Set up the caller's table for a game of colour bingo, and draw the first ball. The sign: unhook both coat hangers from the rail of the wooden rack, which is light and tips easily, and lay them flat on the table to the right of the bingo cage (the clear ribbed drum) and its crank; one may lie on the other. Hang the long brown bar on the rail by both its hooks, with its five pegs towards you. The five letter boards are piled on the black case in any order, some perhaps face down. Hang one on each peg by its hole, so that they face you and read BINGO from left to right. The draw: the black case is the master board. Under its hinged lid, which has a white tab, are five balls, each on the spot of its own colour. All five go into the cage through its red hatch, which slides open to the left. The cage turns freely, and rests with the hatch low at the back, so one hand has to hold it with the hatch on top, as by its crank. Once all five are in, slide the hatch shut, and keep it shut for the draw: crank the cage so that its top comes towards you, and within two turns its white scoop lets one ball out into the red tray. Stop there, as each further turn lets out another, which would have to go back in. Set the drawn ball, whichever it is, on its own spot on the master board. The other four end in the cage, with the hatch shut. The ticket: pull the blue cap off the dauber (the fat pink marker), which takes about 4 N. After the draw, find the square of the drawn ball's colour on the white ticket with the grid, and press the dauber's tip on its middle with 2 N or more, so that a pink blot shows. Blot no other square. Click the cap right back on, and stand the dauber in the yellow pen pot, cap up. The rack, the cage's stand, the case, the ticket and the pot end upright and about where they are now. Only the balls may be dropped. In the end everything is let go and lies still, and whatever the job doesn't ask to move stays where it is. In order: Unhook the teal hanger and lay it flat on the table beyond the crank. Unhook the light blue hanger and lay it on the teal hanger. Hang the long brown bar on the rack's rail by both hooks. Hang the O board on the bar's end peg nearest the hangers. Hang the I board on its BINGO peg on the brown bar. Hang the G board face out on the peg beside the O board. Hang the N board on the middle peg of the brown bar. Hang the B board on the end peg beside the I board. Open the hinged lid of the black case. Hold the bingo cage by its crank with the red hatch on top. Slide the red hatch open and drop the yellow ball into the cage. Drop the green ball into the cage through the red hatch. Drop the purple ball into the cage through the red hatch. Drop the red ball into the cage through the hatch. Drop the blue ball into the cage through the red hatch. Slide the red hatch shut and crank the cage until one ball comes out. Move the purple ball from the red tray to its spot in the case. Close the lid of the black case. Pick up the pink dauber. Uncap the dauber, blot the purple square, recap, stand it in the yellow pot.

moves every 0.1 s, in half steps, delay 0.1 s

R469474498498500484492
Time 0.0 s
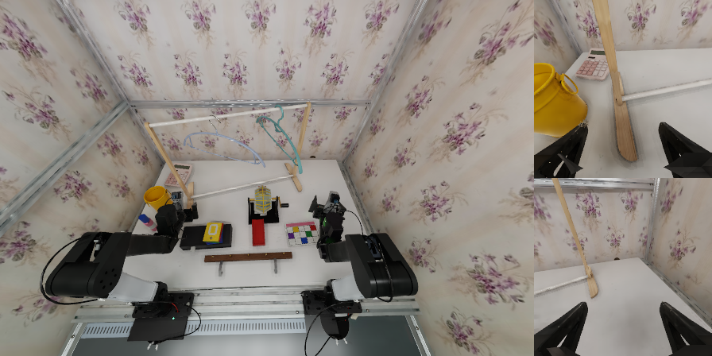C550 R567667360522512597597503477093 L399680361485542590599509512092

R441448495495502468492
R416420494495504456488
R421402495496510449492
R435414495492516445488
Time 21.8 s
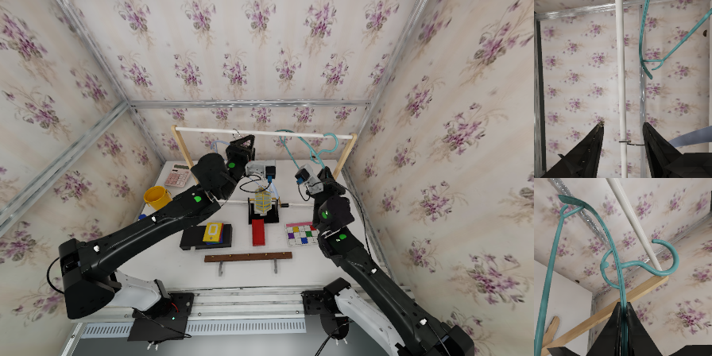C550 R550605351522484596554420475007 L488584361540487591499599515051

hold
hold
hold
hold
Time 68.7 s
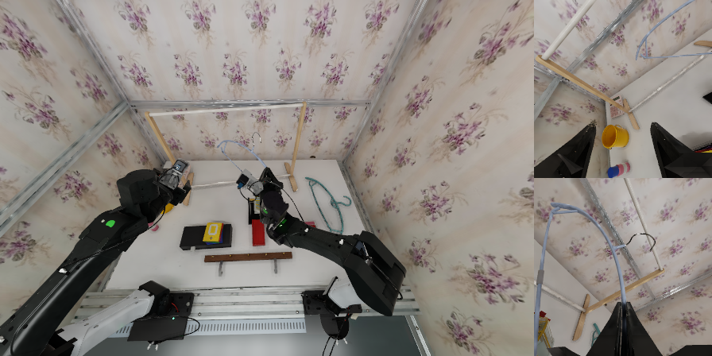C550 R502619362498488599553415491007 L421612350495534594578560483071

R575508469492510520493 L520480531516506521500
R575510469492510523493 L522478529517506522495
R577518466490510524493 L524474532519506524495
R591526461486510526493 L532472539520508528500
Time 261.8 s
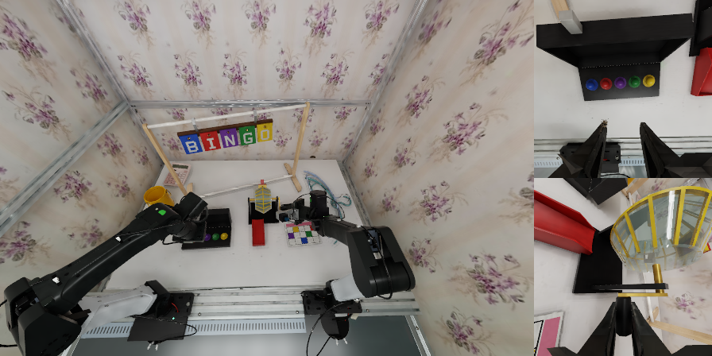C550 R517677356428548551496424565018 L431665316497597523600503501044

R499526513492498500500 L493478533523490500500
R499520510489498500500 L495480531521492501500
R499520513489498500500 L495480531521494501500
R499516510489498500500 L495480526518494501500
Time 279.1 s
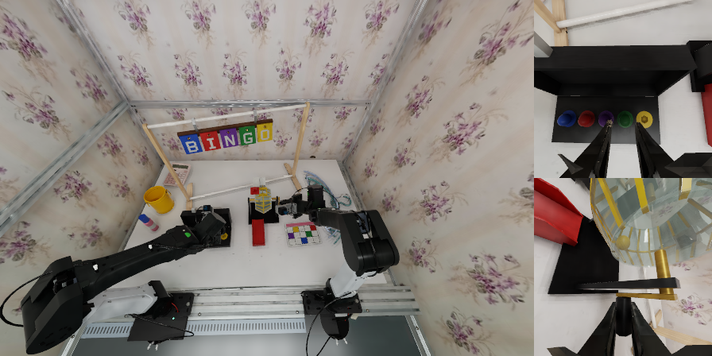C550 R517680364427549548495426567018 L438681327491583555599505508032

R500504497 L503544503499504496500
R500504497 L501536501
R500504497 L501532499
R500504497 L501528499
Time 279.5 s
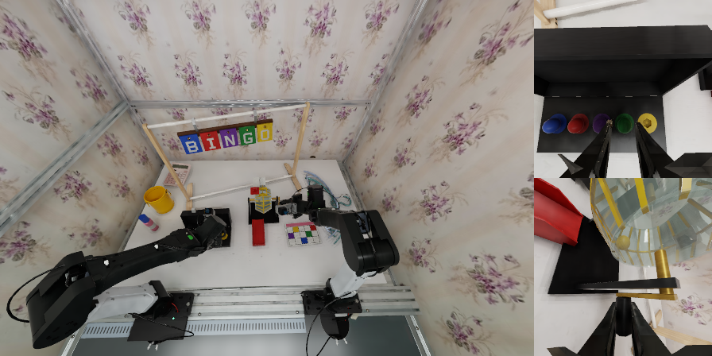C550 R517680364427549548495426567018 L438686328492583555600505507032

R500504497 L500530497
R500504497 L497532494
R500504497 L497532494
R500504497 L497528494
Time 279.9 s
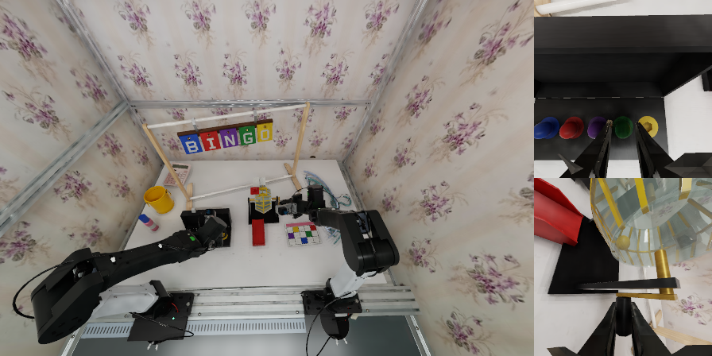C550 R517680364427549548495426567018 L439689328493583556600504507032

R500504497 L497522494
R500504497 L496518493
R500504497 L496514493
R500504497 L494516492
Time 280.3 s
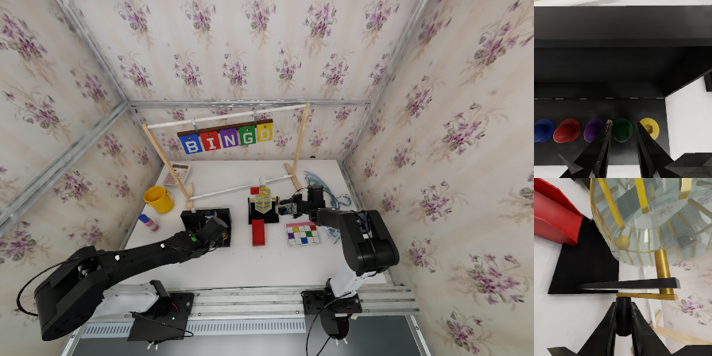C550 R517680364427549548495426567018 L439690329493582556600503507032

R501504499 L493516490494502500500
R500504497 L493516490494502500500
R500504497 L494514492
R500504497 L497508494
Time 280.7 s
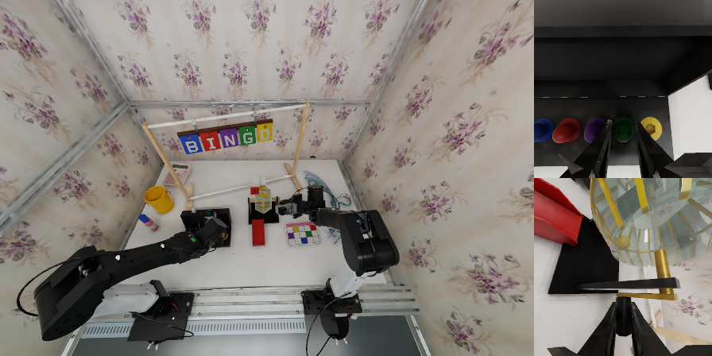C550 R517680364427549548495426567018 L438692328493583555600504507032

R500504497
R500504497
R500504497
R500504497
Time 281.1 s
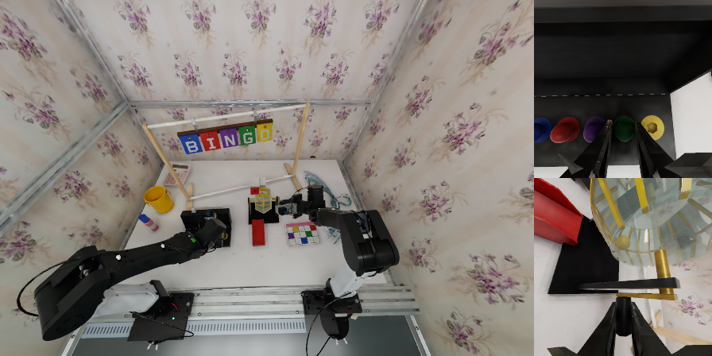C550 R517680364427549548495426567018 L438692328494584555600503506032

R500504497 L500500500500500500485
R501504499 L500500500500500500485
R500504497 L500500500500500500492
R500504497
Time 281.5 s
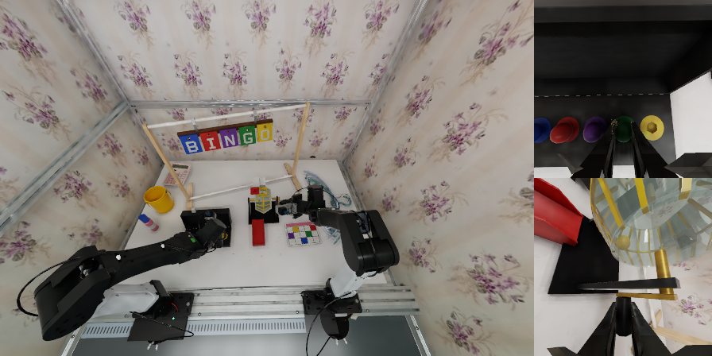C550 R517680364427549548495426567018 L438693328494584555600503506021

R500504497
R500504497
R500504497 L499468499500500500506
R500504497 L500436497
R500504497 L511396500503500500500
R500504497 L526368505507500498500
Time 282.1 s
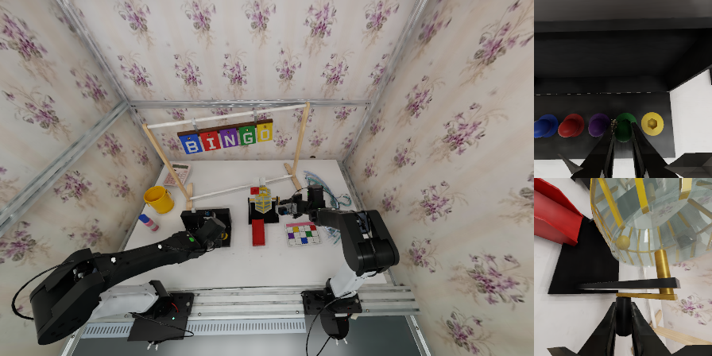C550 R517680364427549548495426567018 L438689327494584554600504506021

R500504497 L550376515513502501500
R501504499 L565394519517500505500
R501504499 L578410529521500510500
R500504497 L585412541526496508500
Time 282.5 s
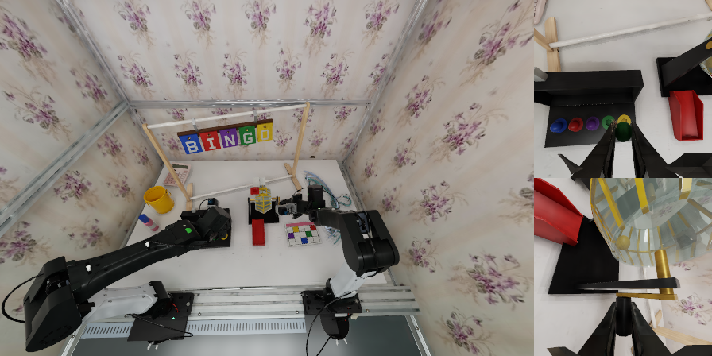C550 R517680364427549548495426567018 L449670331498580561600500503021

R500504497 L590408548530496507500
R500504497 L591400552533496504500
R500504497 L593398551535496504500
R500504497 L593398551535496504500
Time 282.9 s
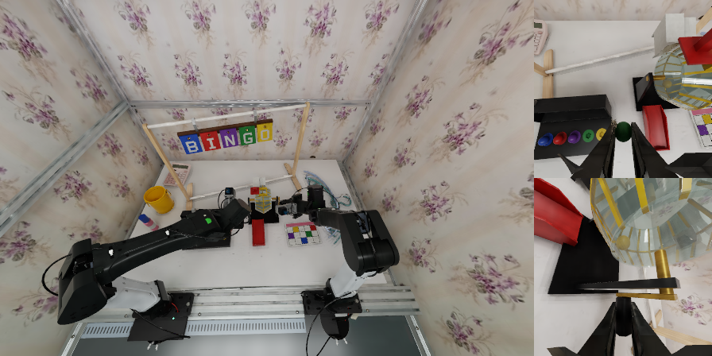C550 R517680364427549548495426567018 L465657339498571570600502501021

R500504497 L594398550535496504500
R500504497 L595398551535496504500
R500504497 L583412547534498505500
R500504497 L570426540530498507500
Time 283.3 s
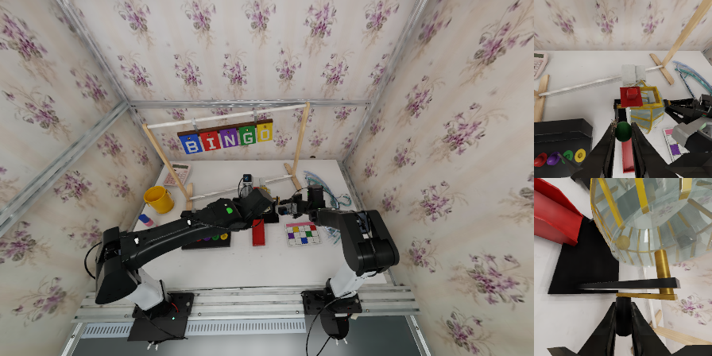C550 R517680364427549548495426567018 L482644348499560580600500501021

R500504497 L551444530524498507500
R500504497 L539468532518498504500
R500504497 L527490529514498503500
R501504499 L520500525513498501500
